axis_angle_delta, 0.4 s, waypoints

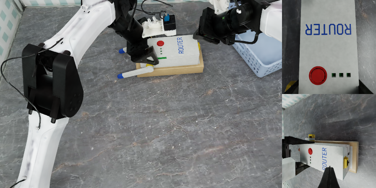R 490 -70 134, 34 55 -76, 7 -82 -56, 0. L 483 54 73, 2 -50 -86, -100 -7 2, 72. Camera -1 5 713, 47 11 -88, 6 -99 -9

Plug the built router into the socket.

right position: 0.0 0.1 -0.1; rotation: -0.71 0.56 -0.43 0.4
left position: 0.3 -0.3 0.1; rotation: -1.00 0.03 -0.03 1.7; gripper: 3.2
